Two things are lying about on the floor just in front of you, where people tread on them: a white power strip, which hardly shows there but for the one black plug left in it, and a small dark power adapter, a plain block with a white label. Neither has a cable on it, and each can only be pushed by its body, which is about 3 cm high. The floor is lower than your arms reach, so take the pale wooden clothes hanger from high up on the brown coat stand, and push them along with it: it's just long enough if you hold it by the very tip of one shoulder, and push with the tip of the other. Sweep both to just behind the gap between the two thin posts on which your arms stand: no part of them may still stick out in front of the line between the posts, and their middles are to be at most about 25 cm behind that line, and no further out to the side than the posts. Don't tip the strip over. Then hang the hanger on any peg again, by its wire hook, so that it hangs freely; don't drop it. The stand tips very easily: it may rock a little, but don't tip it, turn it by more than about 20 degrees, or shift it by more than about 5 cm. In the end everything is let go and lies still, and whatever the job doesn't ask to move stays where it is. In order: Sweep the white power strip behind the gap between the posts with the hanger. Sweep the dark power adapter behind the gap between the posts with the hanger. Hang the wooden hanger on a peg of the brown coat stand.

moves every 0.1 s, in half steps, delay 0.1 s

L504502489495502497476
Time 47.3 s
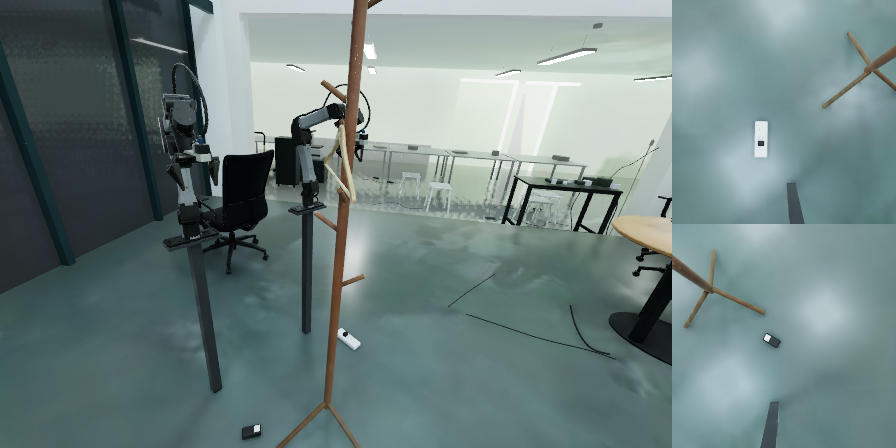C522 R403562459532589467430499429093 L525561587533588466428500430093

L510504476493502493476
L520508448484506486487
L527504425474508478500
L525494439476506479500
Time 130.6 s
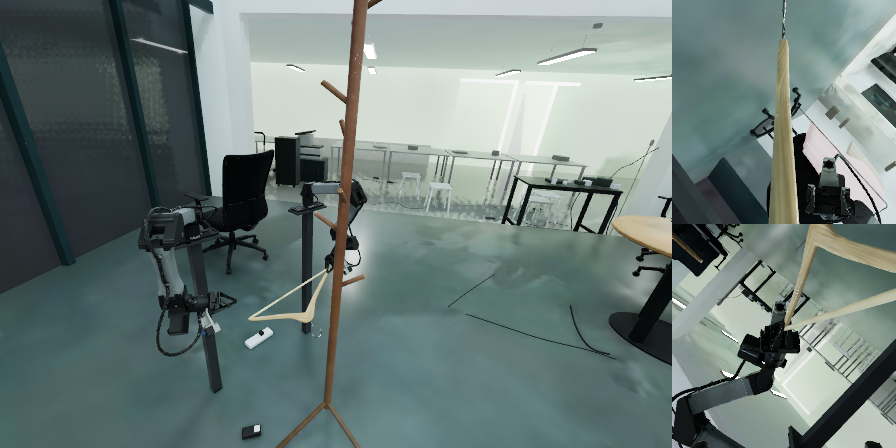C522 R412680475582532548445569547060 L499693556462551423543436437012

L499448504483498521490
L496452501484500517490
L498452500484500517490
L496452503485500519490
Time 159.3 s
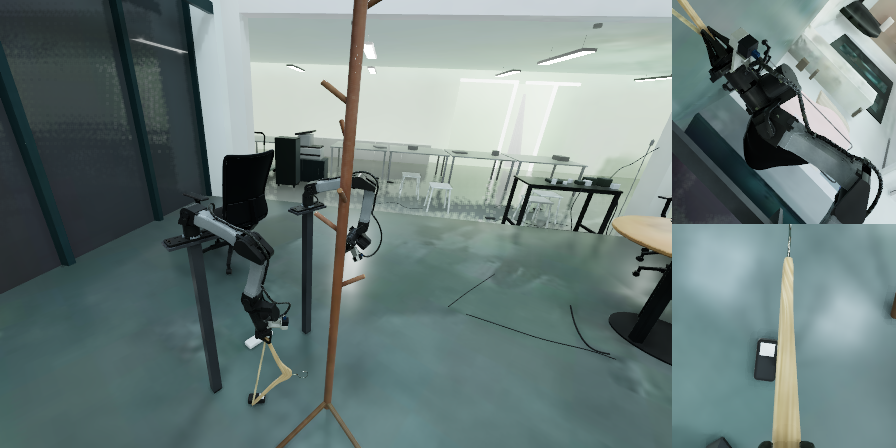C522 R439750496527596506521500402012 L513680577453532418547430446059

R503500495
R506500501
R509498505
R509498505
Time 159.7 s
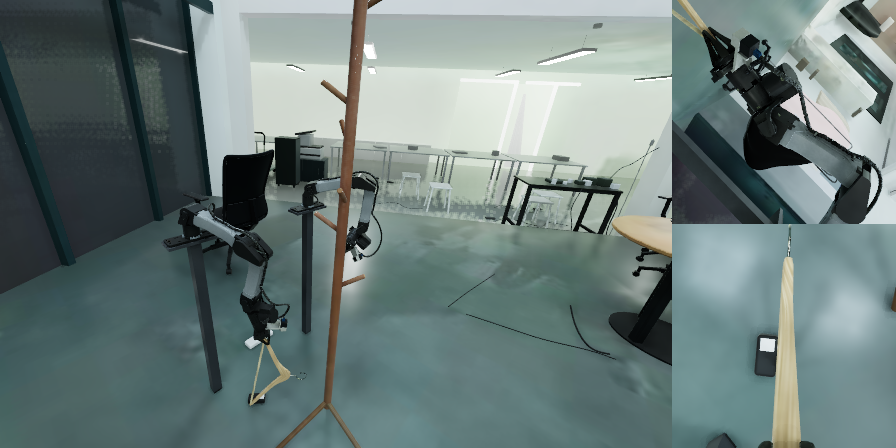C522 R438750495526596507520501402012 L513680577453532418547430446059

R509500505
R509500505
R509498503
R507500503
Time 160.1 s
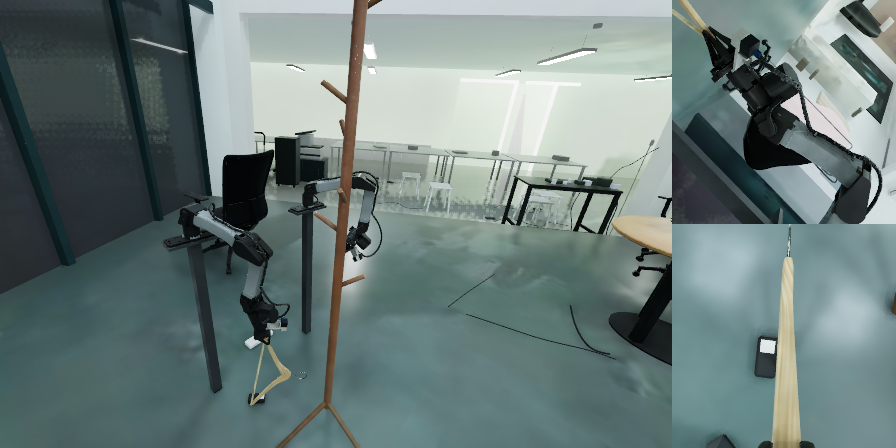C522 R438750495527596507521501402012 L513680577453532418547430446059

R503500504
R503500504
R501500504
R501502504
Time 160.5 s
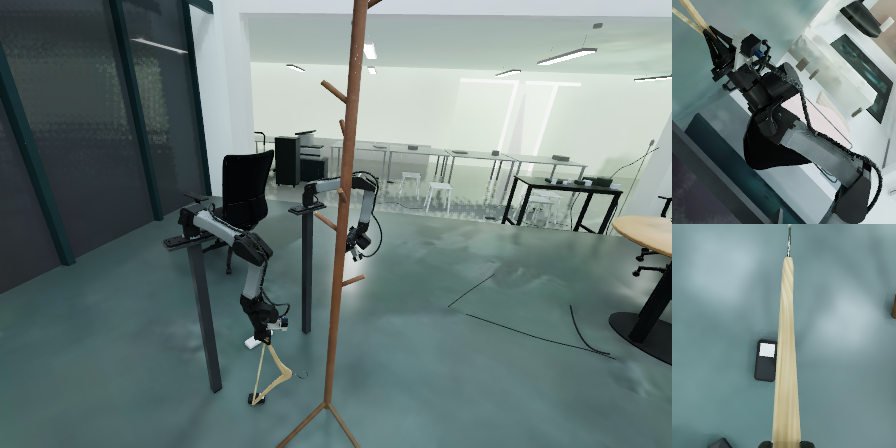C522 R439750495527596508521502402012 L513680577453532418547430446059

R499502504
R499502504
R496502503
R494502503
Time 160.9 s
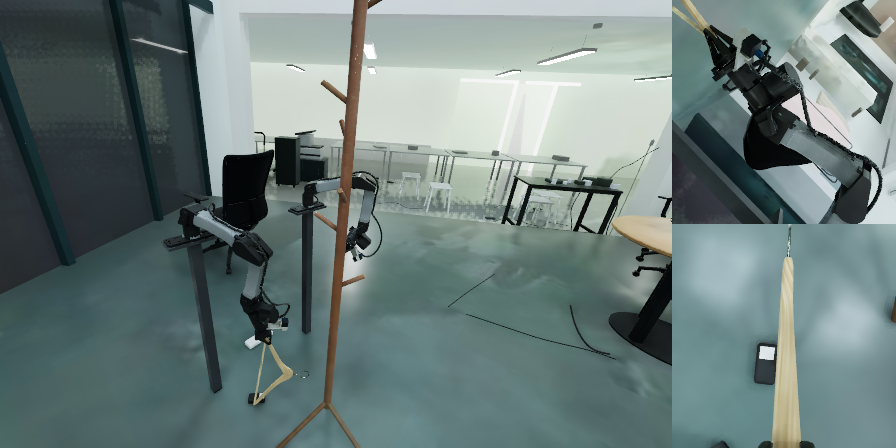C522 R439750495528596508522502402012 L513680577453532418547430446059

R494502503
R494502503
R494502503
R494502503
R494502503
R494502503
R494502503
R496502501
R496502501
R500502498500502500490
R504502497
R509502494500504498490
R513502494500506498490
R511502502
R506504511500504502490
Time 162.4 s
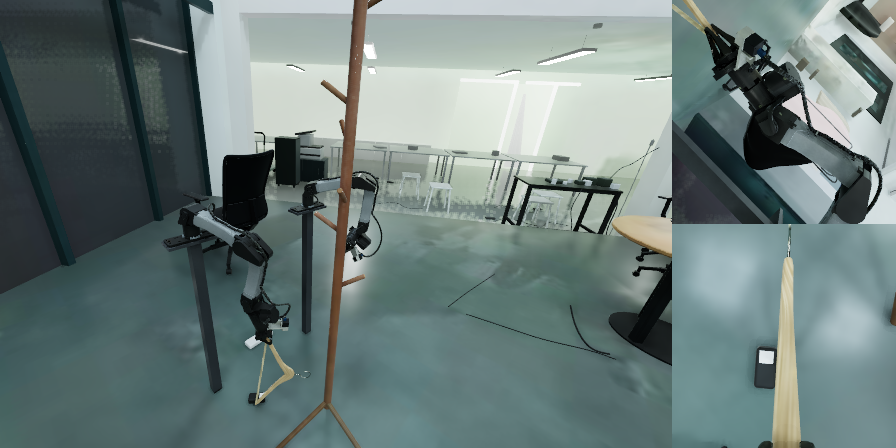C522 R441750495530595508519502402012 L513680577453532418547430446059

R499506518
R498506527
R497506533501500506490
R493508535501500506490
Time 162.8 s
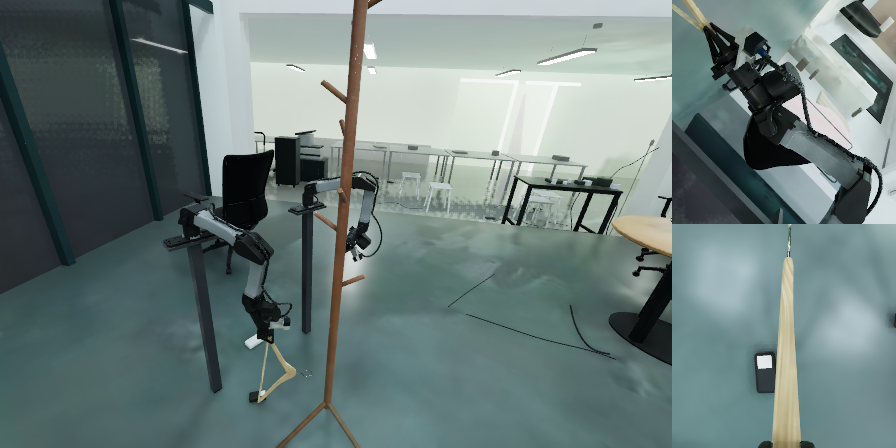C522 R442749497530595508518503402012 L513680577453532418547430446059

R490510542499500508490
R489510546500502510490
R486512551500502510490
R482512550498502512490
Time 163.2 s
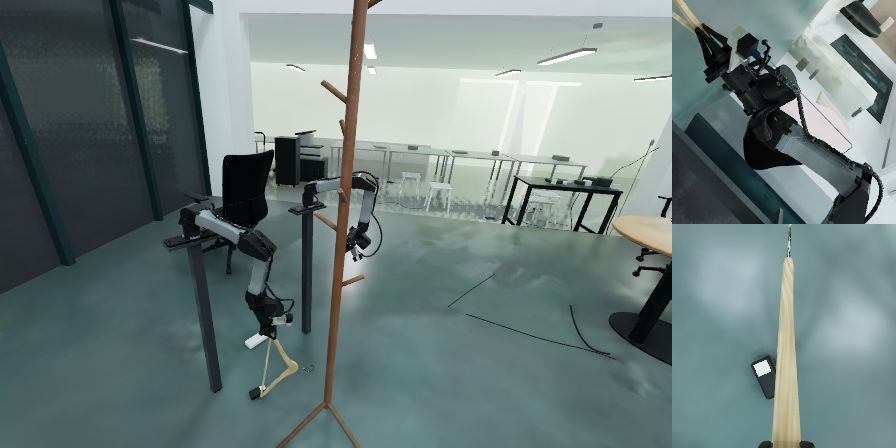C522 R444749504530595510519504402012 L513680577453532418547430446059

R479514548496504513490
R477514544496504513490
R476514528494504511490
R474514516494504511490
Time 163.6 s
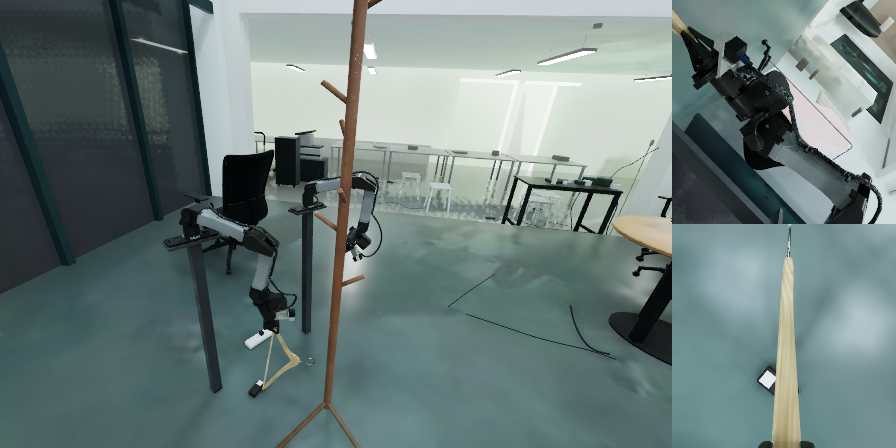C522 R445749513529595512520506402012 L513680577453532418547430446059

R475514508491504509490
R475514494489504510490
R475512484487502508490
R476512474487502508490
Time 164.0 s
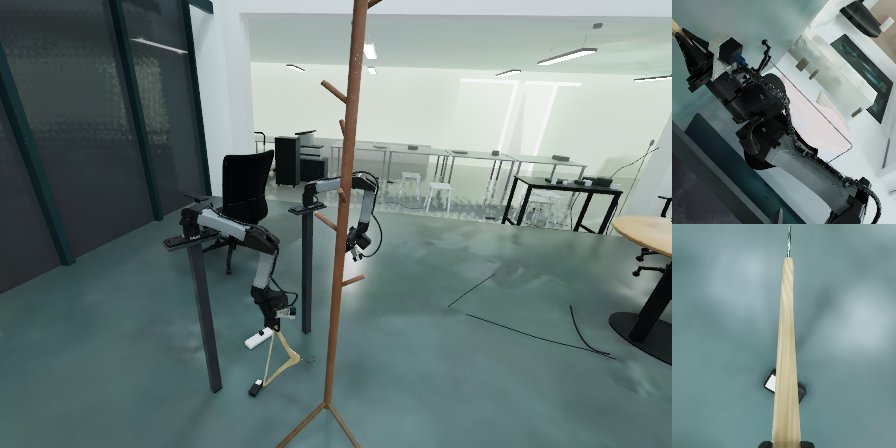C522 R445749515529595512519507402012 L513680577453532418547430446059

R475512470487500508490
R475512468487500508490
R476512463487500508490
R476510463487498508490
R479510471487496506490
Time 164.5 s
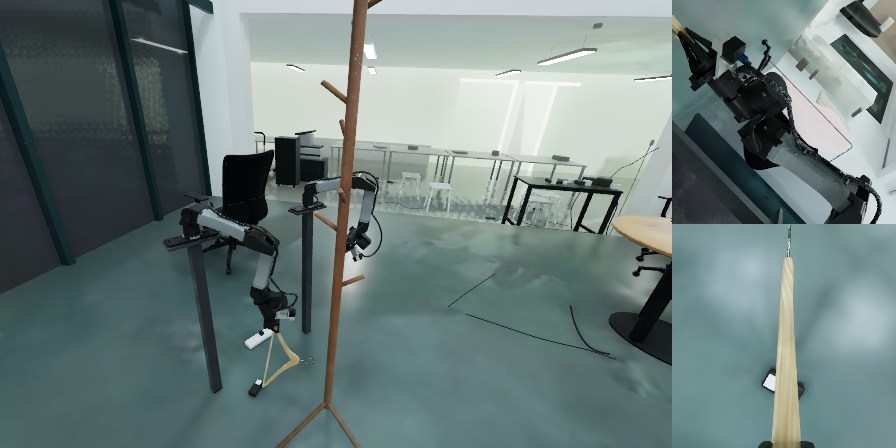C522 R445750513528595511516507402012 L513680577453532418547430446059

R480510477487496506490
R481510483487494506490
R481510483487494506490
R481510483487496506490
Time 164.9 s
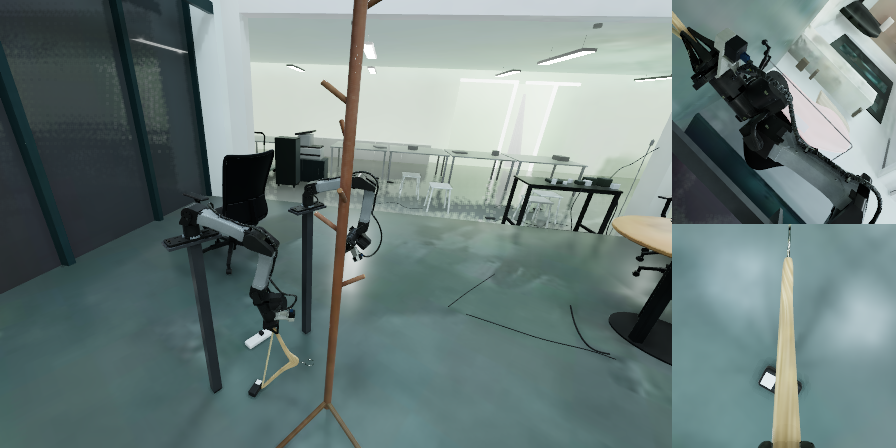C522 R445750512528595511516507402012 L513680577453532418547430446059

R481510483487496506490
R483508484489496506490
R486506488491498506490
R491504491495500505490
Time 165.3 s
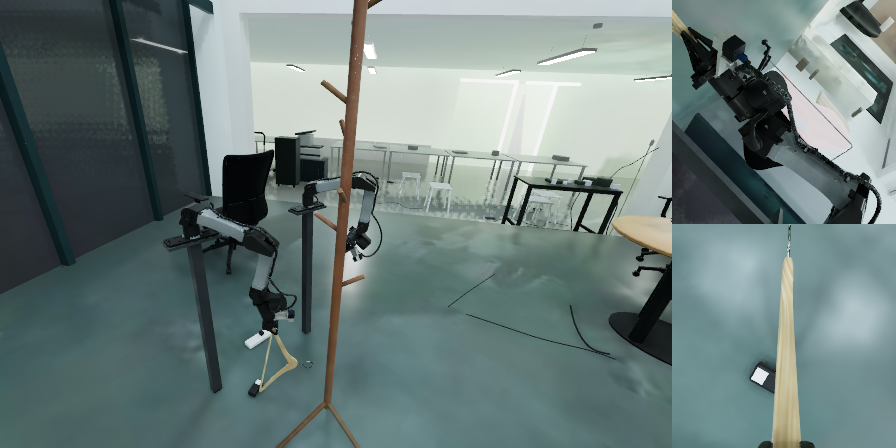C522 R444750510527596508518503402012 L513680577453532418547430446059

R493502495
hold
hold
hold
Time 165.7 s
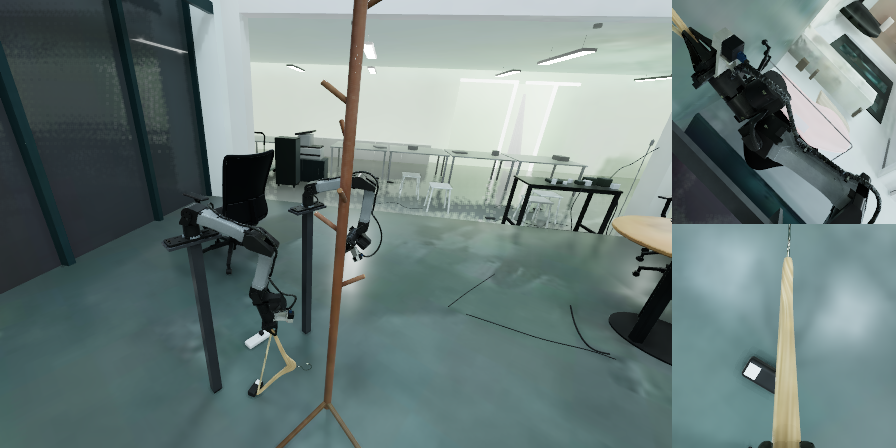C522 R443751509526596506518501402012 L513680577453532418547430446059

hold
R497500509500492500490
R496500515500484500490
R492500528498468498490
R492500538498458498490
R489500546499448496490
R492500550499442496490
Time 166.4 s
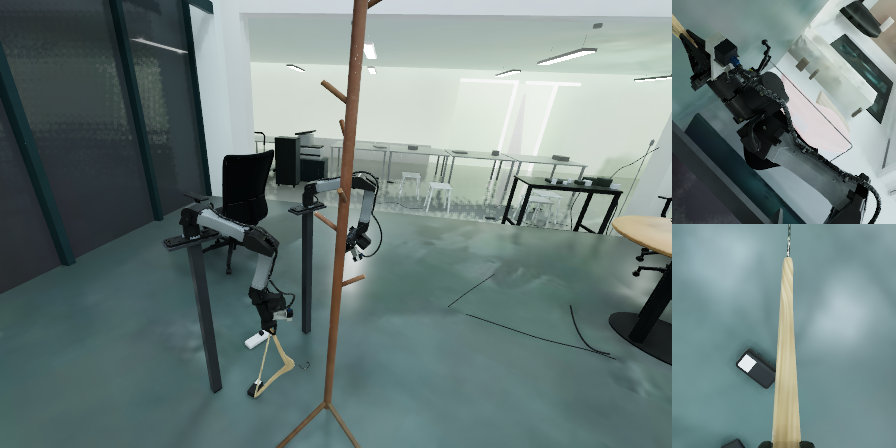C522 R441751511524597507530499405012 L513680577453532418547430446059

R491498544503446495490
R492498540503452495490
R495496533507466495490
R499496531507478495490
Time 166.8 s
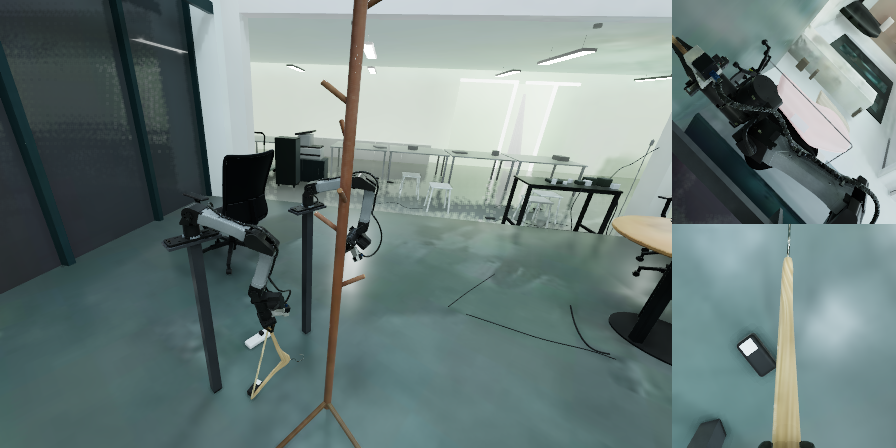C522 R437751515520597511551500414012 L513680577453532418547430446059

R501496530510486496490
R501496530510490496490
R498496537510492498490
R496496541510494498490
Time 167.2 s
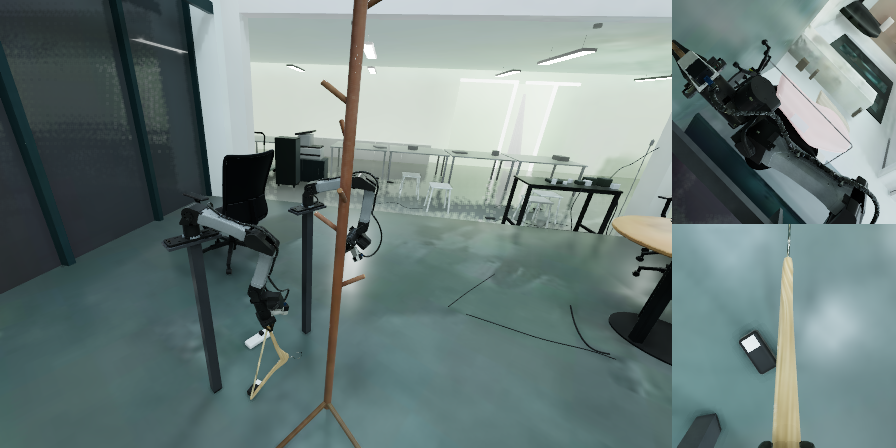C522 R436751517519597513556500417012 L513680577453532418547430446059

R496498549510496498490
R490500554512498500490
R489502558512502502490
R487502561513504504490
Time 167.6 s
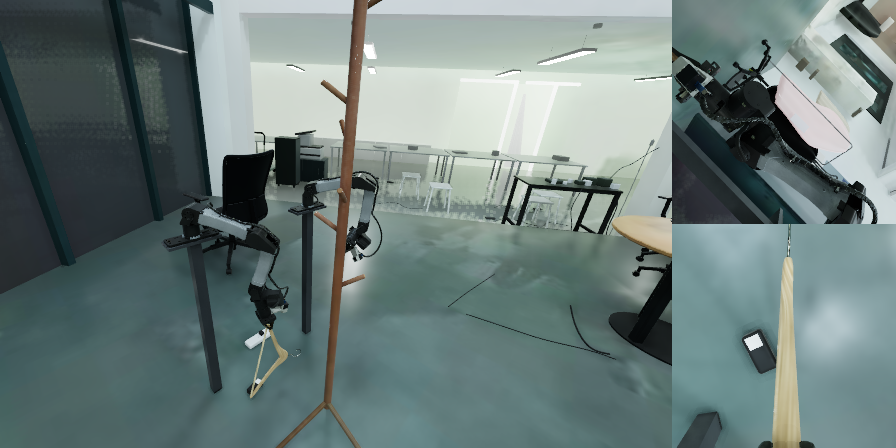C522 R435752521518597513559500419012 L513680577453532418547430446059

R486502567511504504490
R487502569511506504490
R485502569509506505490
R486502565509508505490
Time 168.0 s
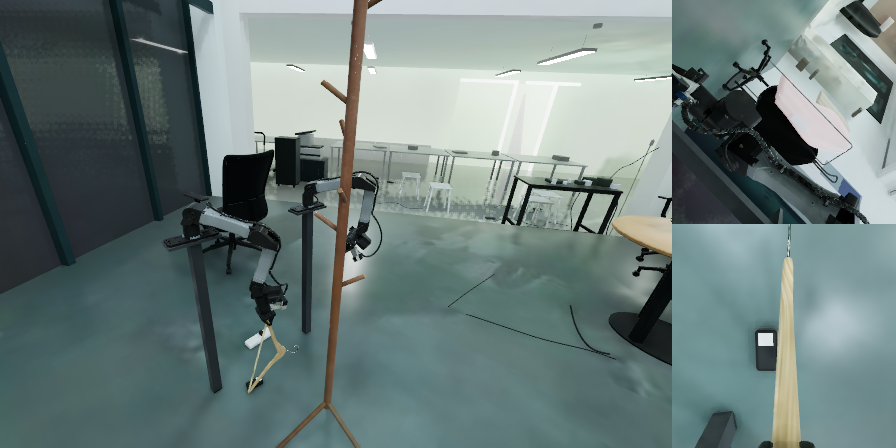C522 R432752528516598514560502420012 L513680577453532418547430446059

R491500548509508503490
R496500541508508501490
R498500537506508501490
R504498526506506499490
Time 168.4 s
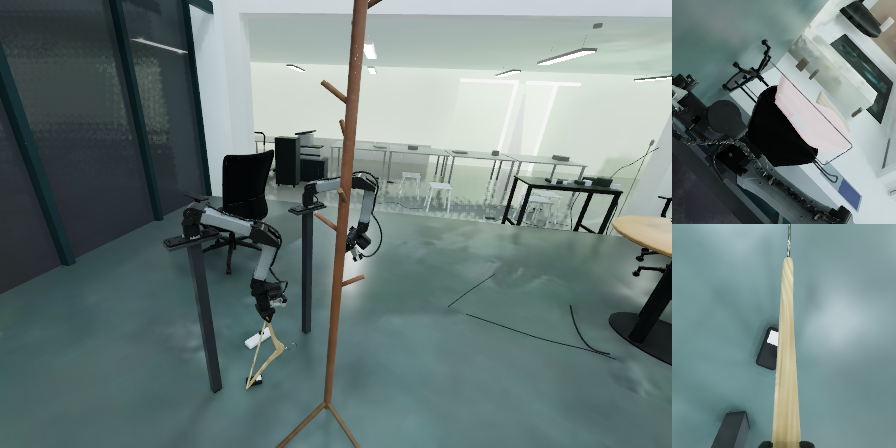C522 R430753533514598513559502419012 L513680577453532418547430446059

R506496515506504499490
R511496504508504499490
R512496502508504497490
R514494498508504497490
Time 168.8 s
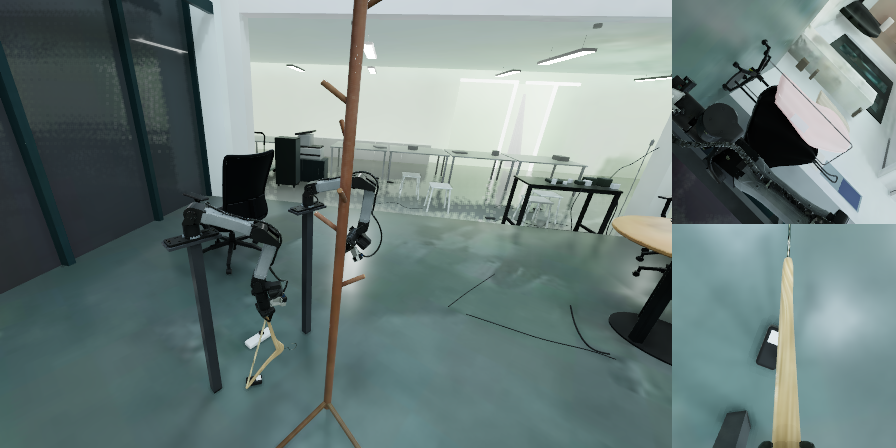C522 R430753534514598512559501419012 L513680577453532418547430446059

R515494496506502497490
R520494497505500495490
R519494503505498495490
R515494508505496495490
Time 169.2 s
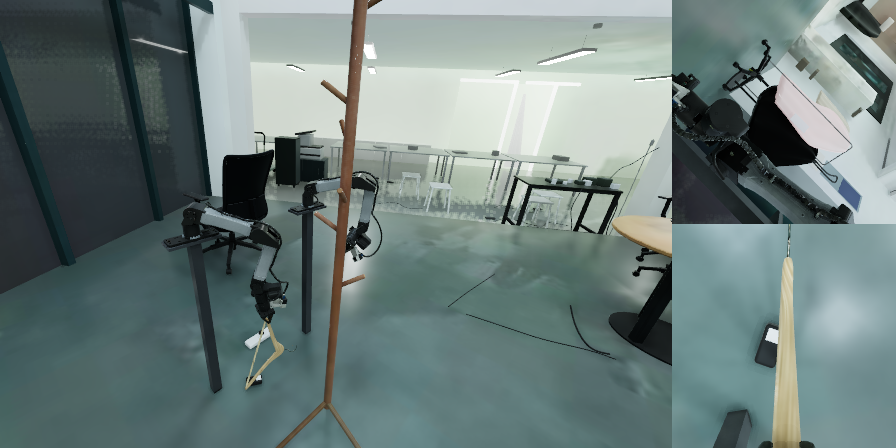C522 R430753532514598512557502418012 L513680577453532418547430446059

R514494510505496495490
R514494512505498495490
R516494512507498495490
R516494512507498495490
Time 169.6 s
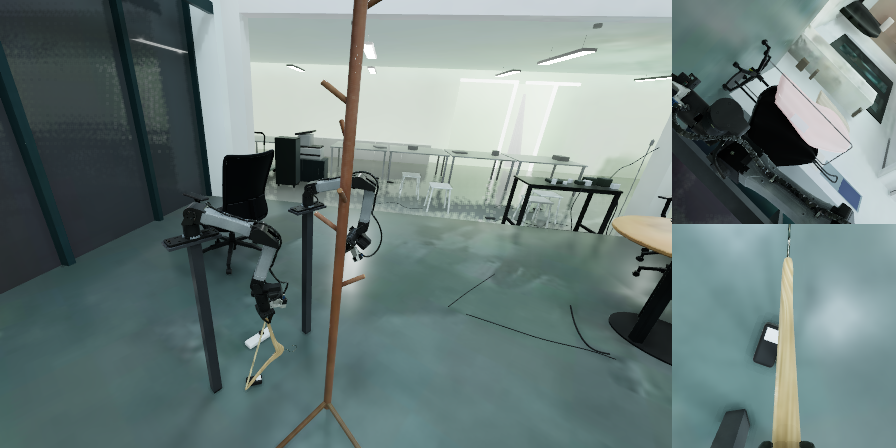C522 R430753531514598512557502418012 L513680577453532418547430446059

R514494510505498495490
R511494506
R511494506
R513494506
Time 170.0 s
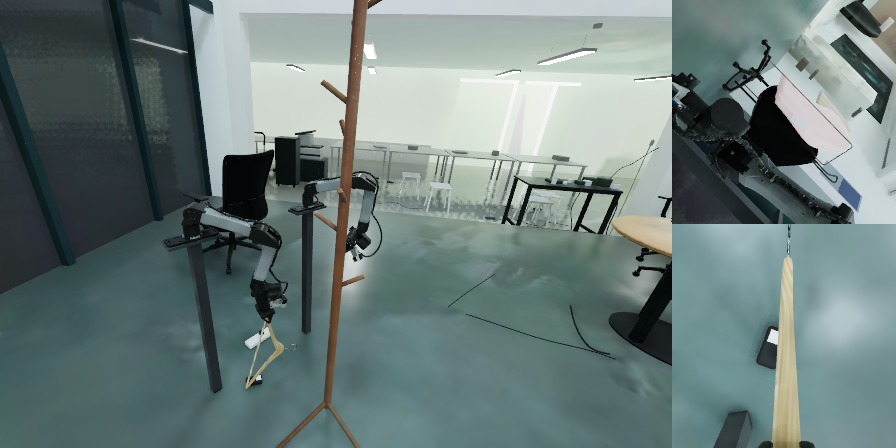C522 R430753532514598513558503418012 L513680577453532418547430446059

R513494506
R513494504
R513496504
R511496504
R509496505
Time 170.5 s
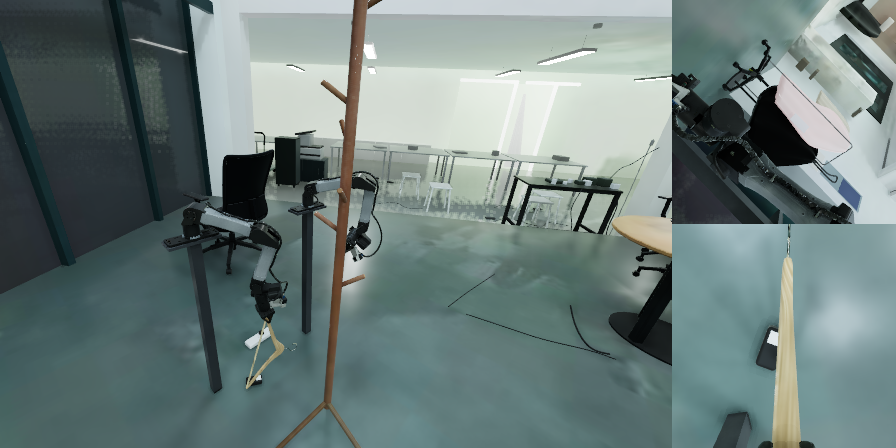C522 R430753532515598514558503419012 L513680577453532418547430446059

R509496503
R509496503
R509496503
R507496503
R507496503
R507496503
R507496503
R507496503
R504498501
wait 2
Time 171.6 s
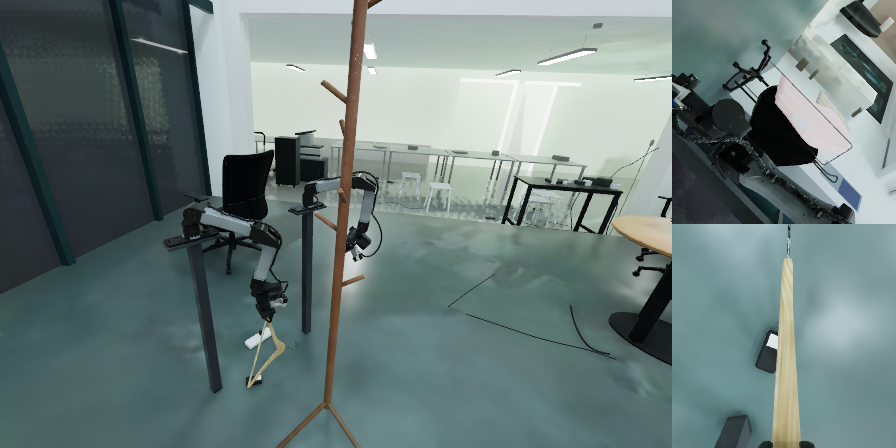C522 R431752532515598514558503419012 L513680577453532418547430446059

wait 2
R505500495500504500490
R511500492502508500490
R522498484502514498490
R533496477502520498490
R538494474503524495490
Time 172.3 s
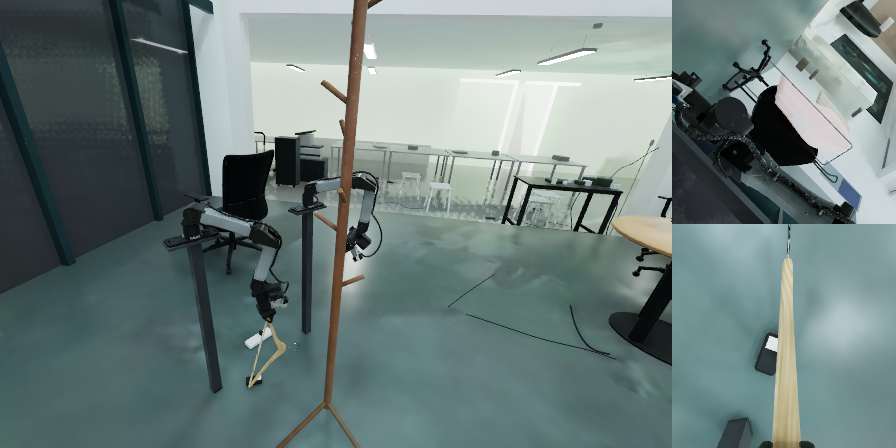C522 R433752531517598515555503417012 L513680577453532418547430446059

R540494471501526496490
R531496479500524498490
R522498484500520498490
R506502499498514502490
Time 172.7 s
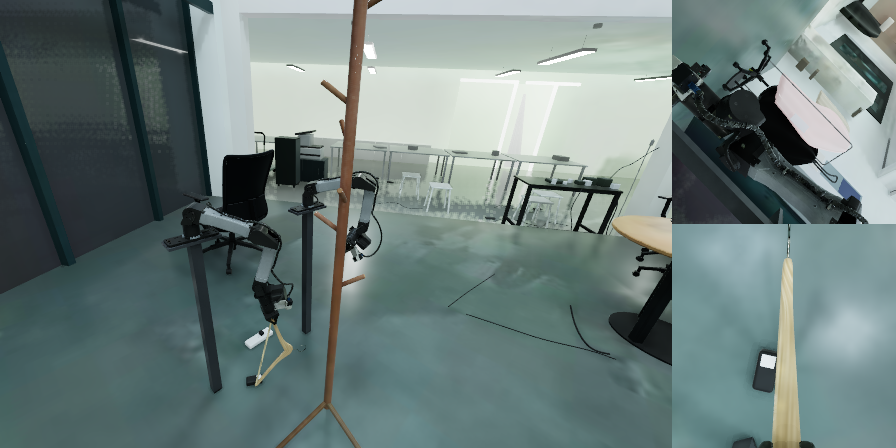C522 R439751529521596515546504411012 L513680577453532418547430446059

R497504509496510503490
R493504517497508505490
R488506524497504505490
R485506531495504505490
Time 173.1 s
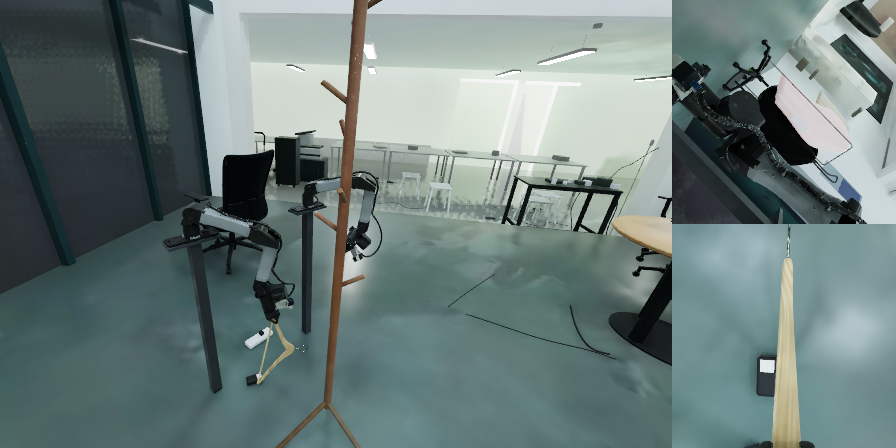C522 R440751530522596515543504410012 L513680577453532418547430446059

R481508531495504507490
R475508536495506507490
R471510537495506509490
R468510540493506509490
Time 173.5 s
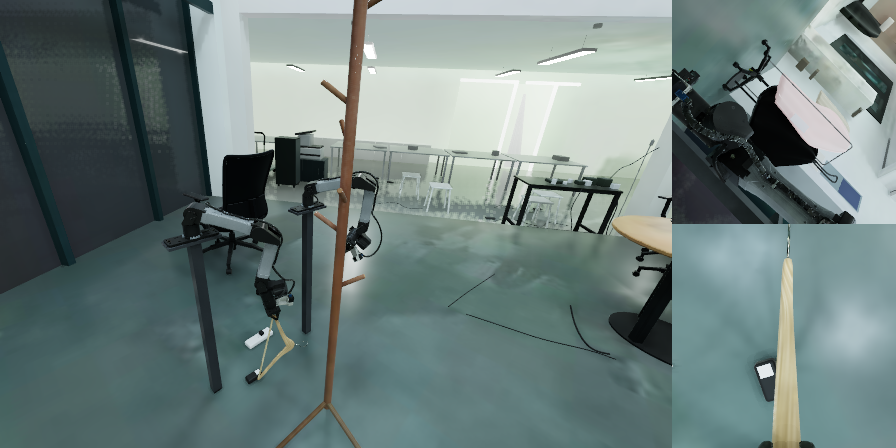C522 R439751537522596516544505410012 L513680577453532418547430446059

R466510538493508509490
R463512536491508507490
R462512530491508507490
R468512513489508508490
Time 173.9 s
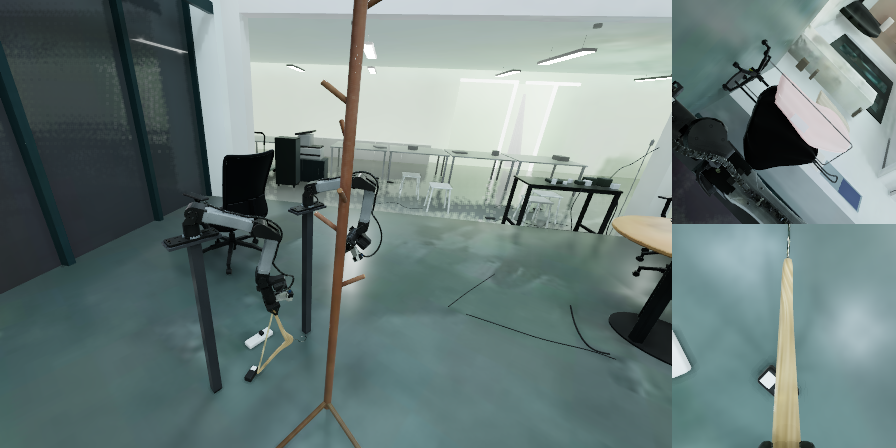C522 R437751546521596517544506411012 L513680577453532418547430446059

R472512502489508506490
R473512494487508506490
R479512481487508506490
R483510472486506504490
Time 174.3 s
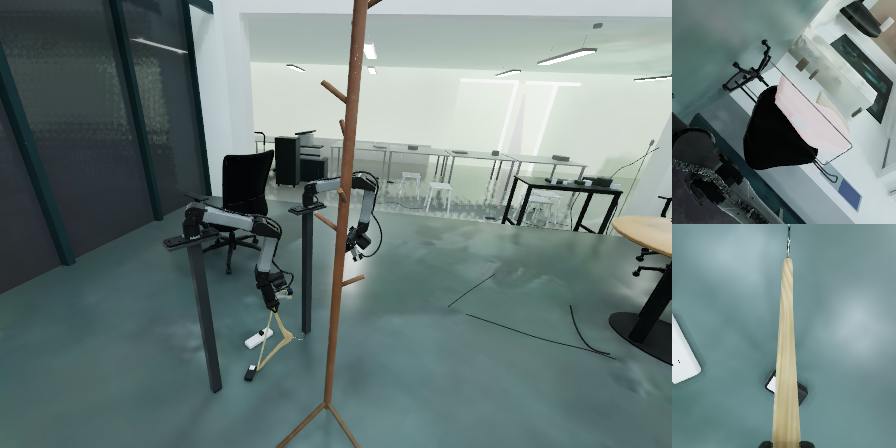C522 R435751550521596516543506410012 L513680577453532418547430446059

R488510463486504504490
R490510461486504504490
R491510457486504504490
R491508457486502504490
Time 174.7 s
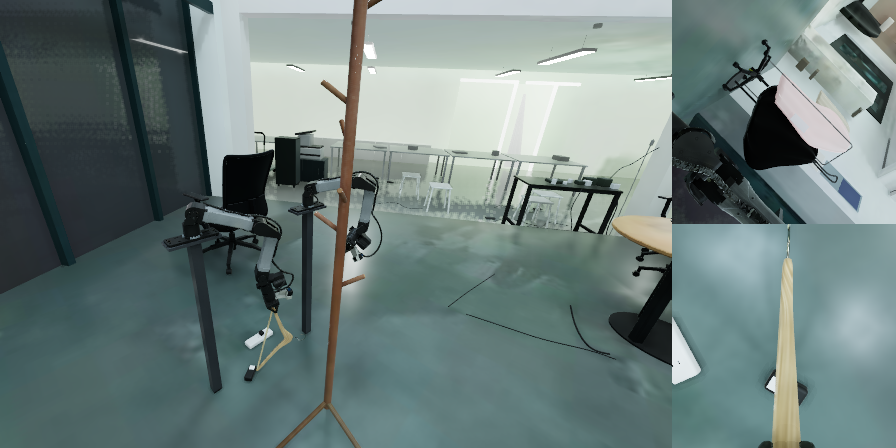C522 R436751549521597516542506409012 L513680577453532418547430446059

R493508459486500502490
R490508465486498502490
R489508471486498502490
R488508476488498502490
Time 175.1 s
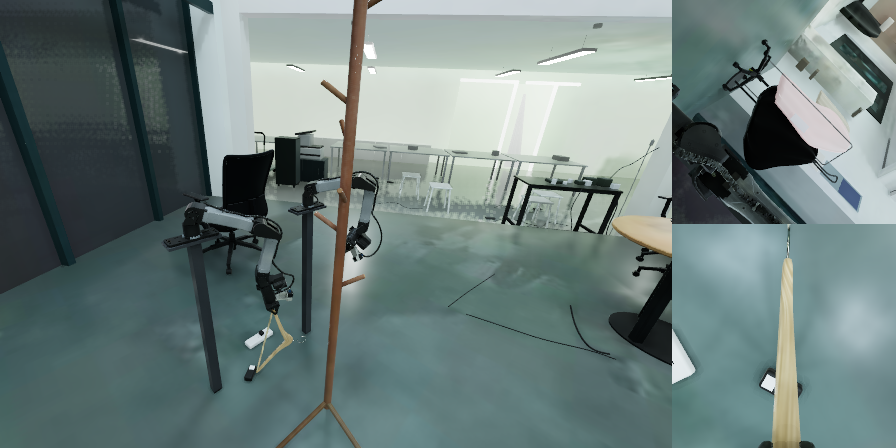C522 R436751546521597515540505409012 L513680577453532418547430446059

R488508478488498502490
R488508478488498502490
R488508478488498502490
R488508478488500504490
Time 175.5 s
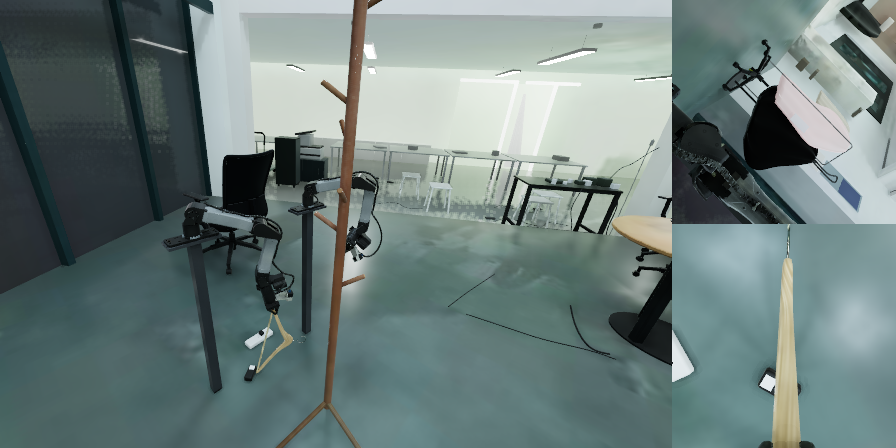C522 R436751546521597515541505409012 L513680577453532418547430446059

R489506480490500504490
R490506485492500503490
R493504493
R493504497
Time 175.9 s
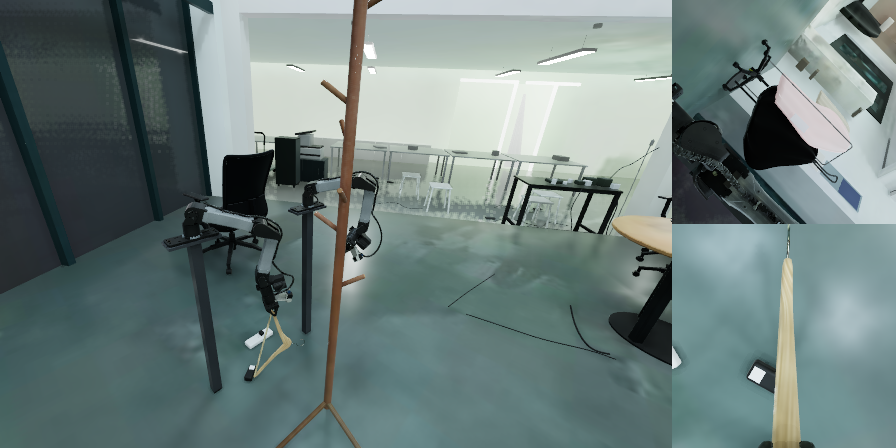C522 R436752543520597510541501409012 L513680577453532418547430446059

R494502501
R494502501
R496502501
R496502501
R496502501
R496502501
R496502501
R496502501
R496502501
R496502499
hold
R496502499
R496502501
R496502501
R495502505500494500490
R491502509500486500490
R487502518500470498490
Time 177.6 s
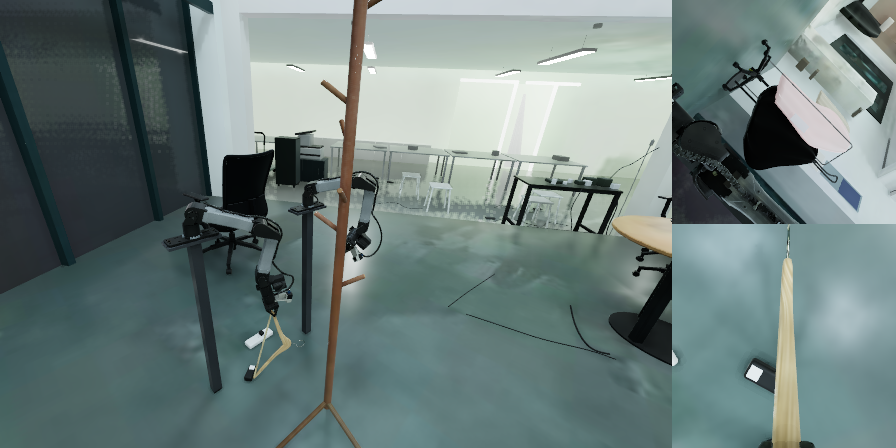C522 R436752543520598510542500409012 L513680577453532418547430446059

R480502527498458498490
R477504534500450498490
R479504534500446498490
R478502528502448498490
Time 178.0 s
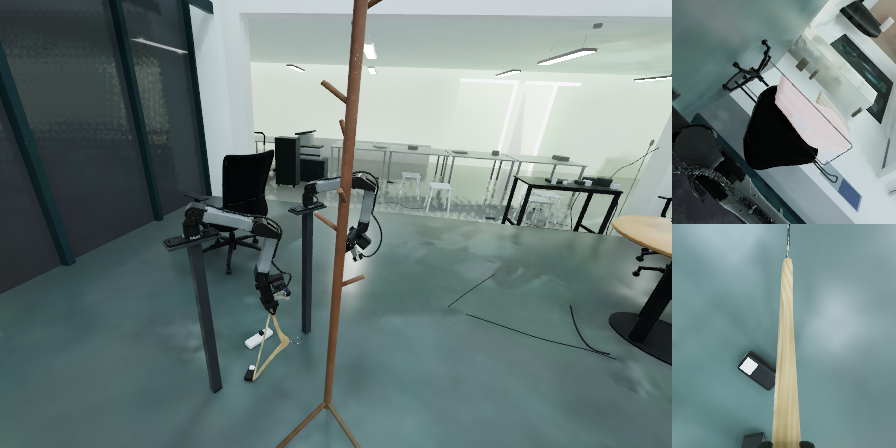C522 R433752546518598512557499418012 L513680577453532418547430446059

R479502524502452498490
R477502520504466499490
R479502520504478501490
R481502519505486503490
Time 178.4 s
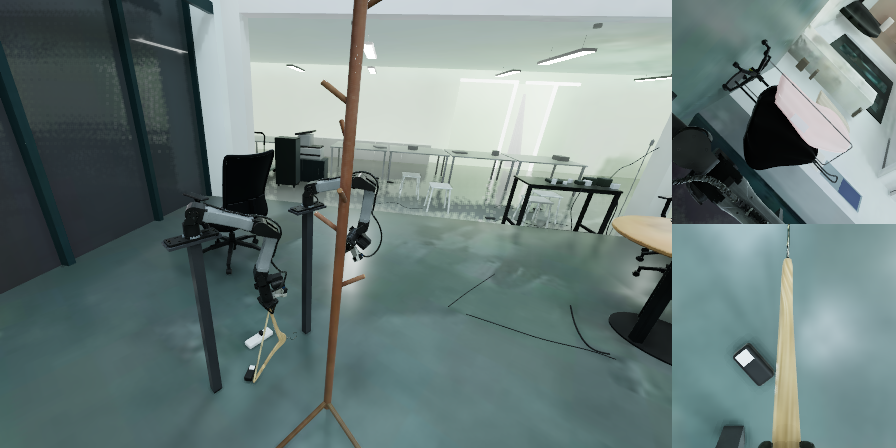C522 R431752548515598515571500430012 L513680577453532418547430446059

R481504521505492503490
R477504524505494503490
R474506524505496505490
R468506529503498506490
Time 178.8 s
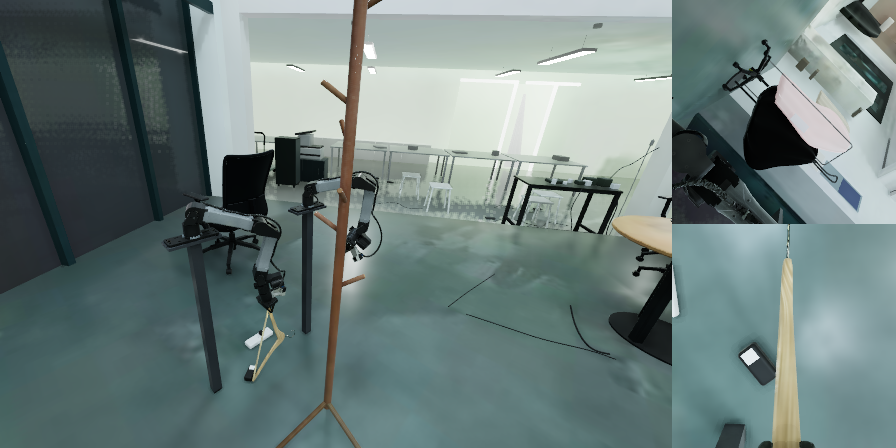C522 R429752550514598516574500433012 L513680577453532418547430446059

R463506532503500508490
R455508537503502508490
R451510538504504510490
R449510536502506510490
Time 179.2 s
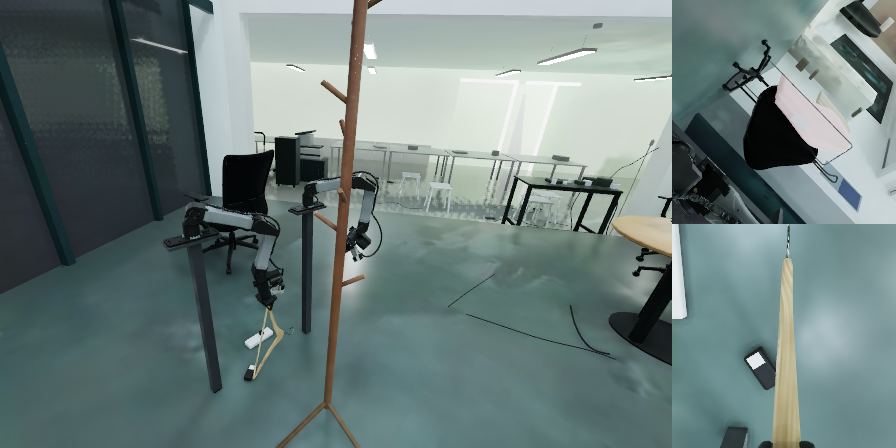C522 R427752555515598517577500436012 L513680577453532418547430446059

R447510535502508512490
R445510535500508512490
R446510533500508510490
R455508521500508510490
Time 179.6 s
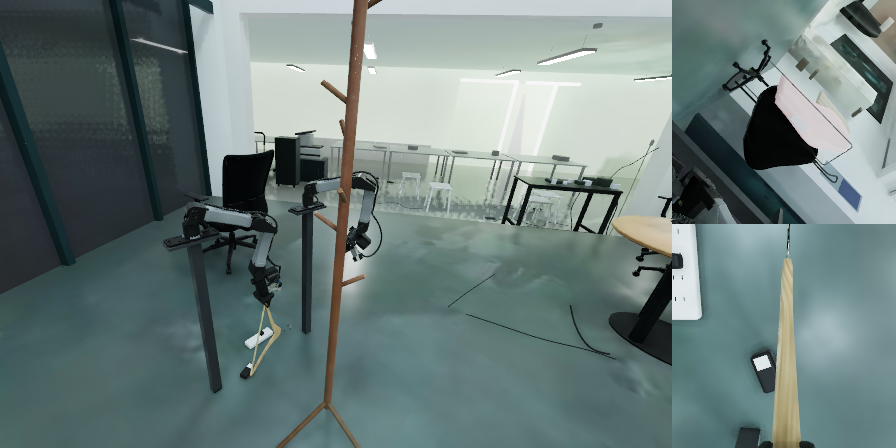C522 R422753561514598516577500436012 L513680577453532418547430446059

R461508512500508510490
R471508507499508508490
R481506497499508506490
R486504490499506506490
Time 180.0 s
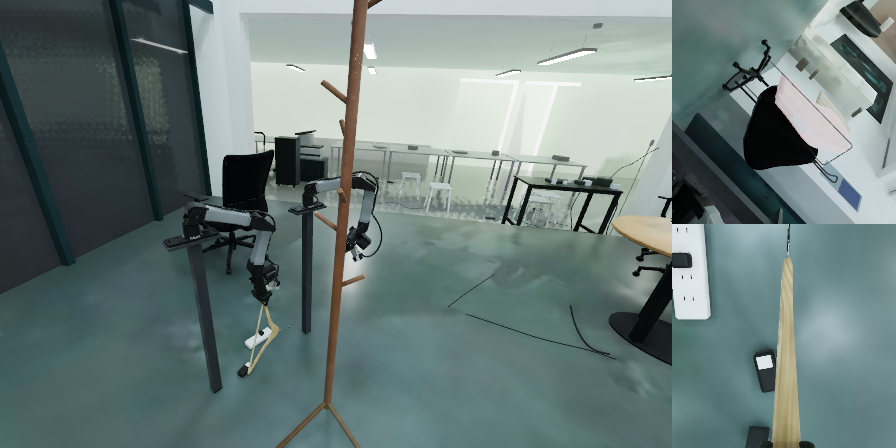C522 R419753564513598515576500435012 L513680577453532418547430446059

R491504483501506506490
R497504482501504506490
R501502484
R501502484
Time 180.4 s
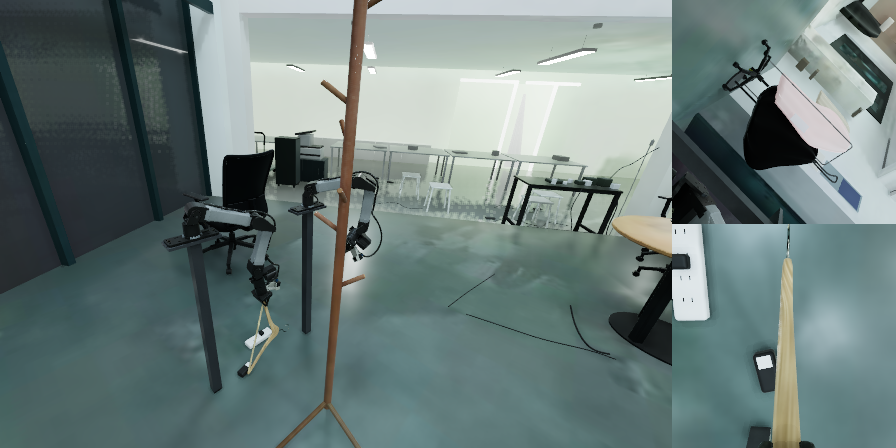C522 R420753563513598515575500434012 L513680577453532418547430446059

R499502484
R498502490
R497502494
R496500499
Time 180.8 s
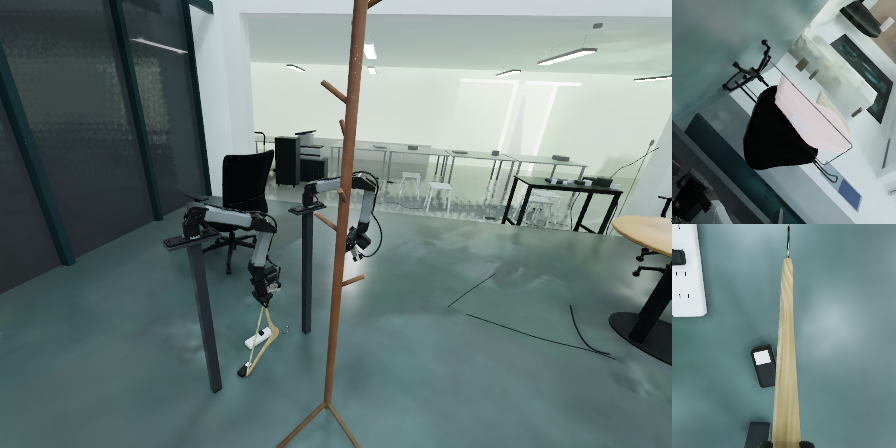C522 R420753561512598515574501433012 L513680577453532418547430446059

R494500499
R496500499
hold
hold
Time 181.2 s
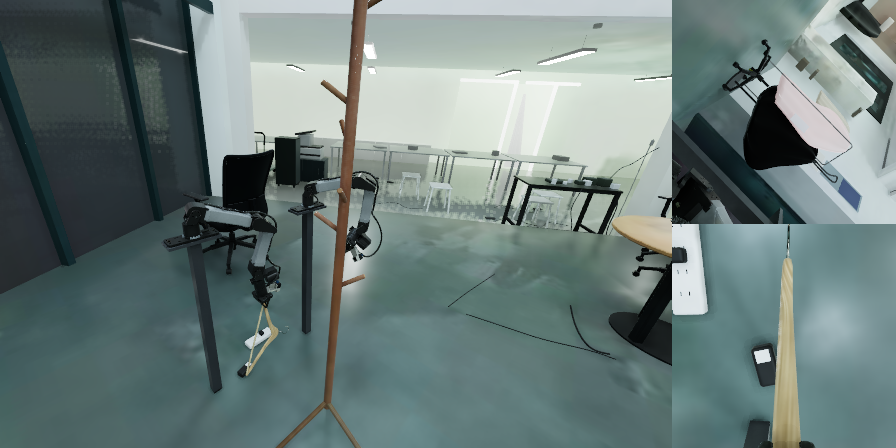C522 R420753561511598515575501434012 L513680577453532418547430446059

hold
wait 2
R505500493500504498490
R512500484500508498490
R517500479502512498490
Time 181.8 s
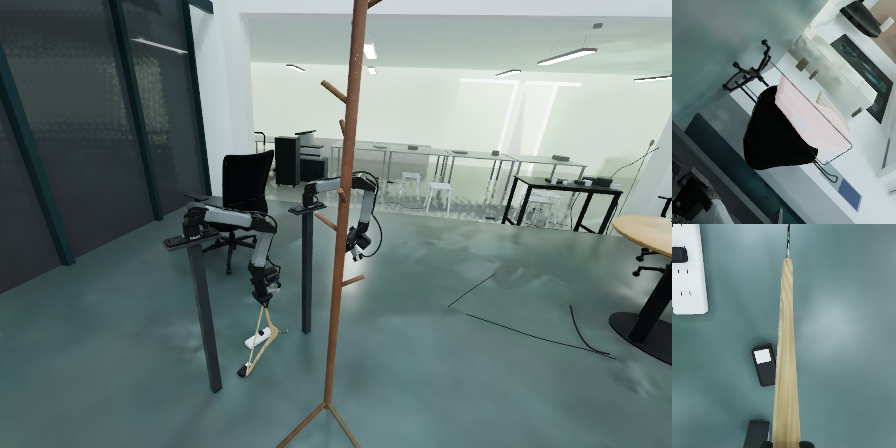C522 R420753560511598515575502434012 L513680577453532418547430446059

R521500478502514498490
R509500494502510498490
R498500511
R489502520
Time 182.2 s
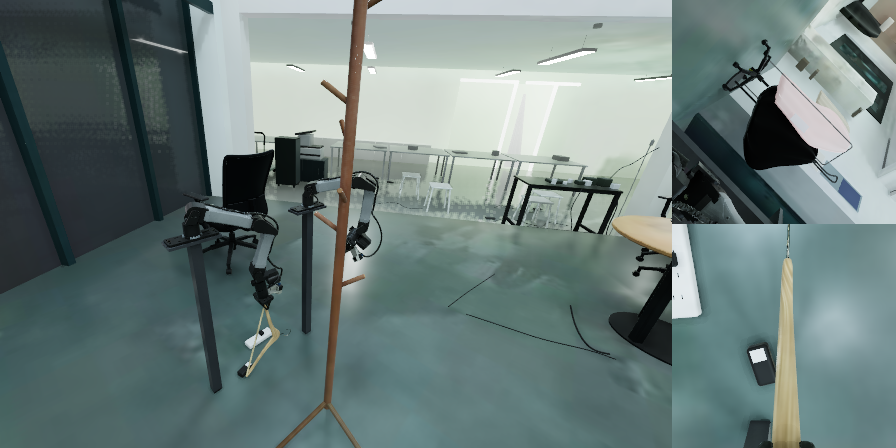C522 R422753557512598515571502429012 L513680577453532418547430446059

R484502529
R481502533500504498490
R475502536
R468502542502506502490
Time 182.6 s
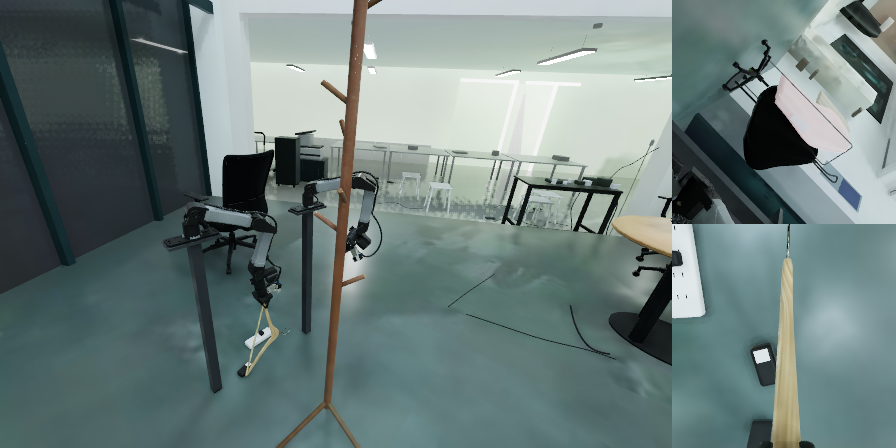C522 R420753560512598514572501431012 L513680577453532418547430446059

R464502544502508502490
R463502546502508502490
R461502547502510502490
R459504545502510502490
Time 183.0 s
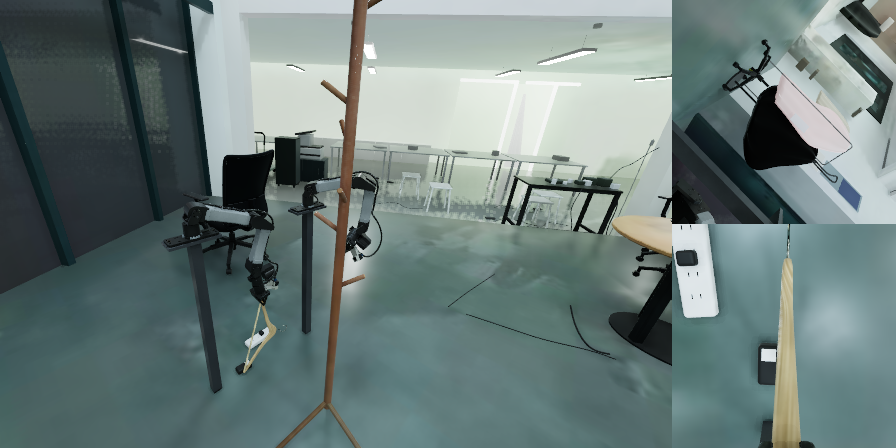C522 R415753566512598513573500432012 L513680577453532418547430446059

R456504541502510502490
R454502542502510502490
R454502542502510502490
R454502542504510501490
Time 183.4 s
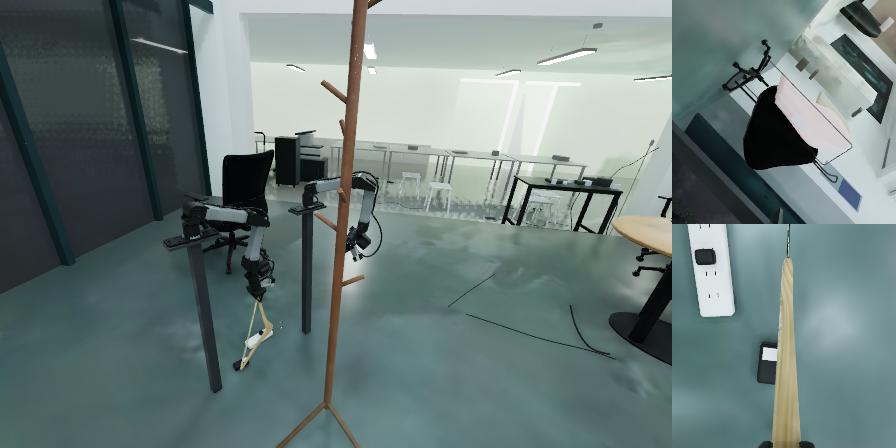C522 R409754572512598512573499432012 L513680577453532418547430446059

R454500542504512499490
R456500539504512499490
R457500537504510499490
R472500529506510499490
